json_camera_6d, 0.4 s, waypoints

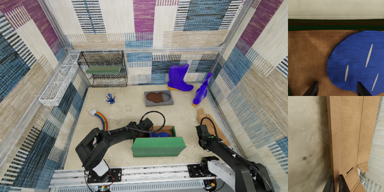R 469 318 842, 65 24 72, 70 -56 -44, 9. L 2 310 848, 20 55 81, 98 -15 -15, 54. Camera 878, -1 -63 -77
{"right": {"position": [0.469, 0.318, 0.842], "rotation": [-0.300, -0.790, 0.534, 0.703, -0.562, -0.436], "gripper": 0.009}, "left": {"position": [0.002, 0.310, 0.848], "rotation": [-0.040, -0.824, 0.565, 0.978, -0.148, -0.146], "gripper": 0.054}}

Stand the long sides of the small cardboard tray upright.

{"right": {"position": [0.466, 0.312, 0.843], "rotation": [-0.321, -0.787, 0.527, 0.710, -0.568, -0.416], "gripper": 0.000}, "left": {"position": [0.003, 0.307, 0.845], "rotation": [-0.040, -0.825, 0.563, 0.977, -0.150, -0.150], "gripper": 0.055}}
